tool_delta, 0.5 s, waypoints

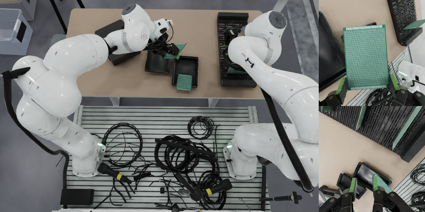R 314 936 631, -22 93 29, 37 36 -86, 30. L 54 999 628, 52 84 -11, 77 -52 -36, 80. Camera 1148, 0 94 35, 100 1 0

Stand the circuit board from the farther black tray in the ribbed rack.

R441451489519490474501 L537541504473502510489
